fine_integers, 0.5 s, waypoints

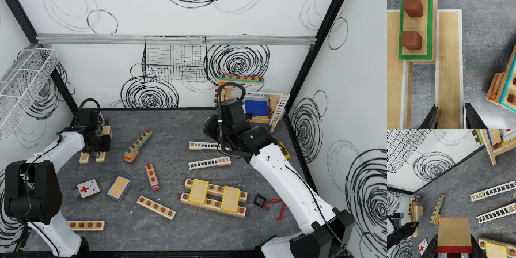R 359 -121 314, 72 31 -62, -17 -79 -59, 31. L 425 321 108, 44 7 -89, 10 -99 -2, 31. Camera -131 -49 897, 64 -2 -77, -1 -100 1
35920,-12055,31401,-23796,5435,-9549,3115,42458,32076,10791,-30095,-1420,-7056,3146

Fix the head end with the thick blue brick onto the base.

34953,-9542,26901,-26487,-1512,-7750,0,41431,30089,29791,-27705,1153,-11047,0
